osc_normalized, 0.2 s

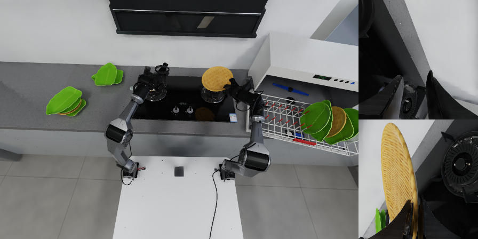R 392 -260 220, 80 36 -47, -28 -46 -84, 5. L 458 85 237, 77 -32 -55, 42 -39 82, 26. Camera -177 6 865, 48 0 -88, 1 -100 1

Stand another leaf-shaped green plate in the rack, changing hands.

[-0.105, -0.138, 0.060, -0.150, -0.031, -0.002, 1.00, 0.061, 0.174, 0.003, -0.012, -0.013, 0.046, 0.47]
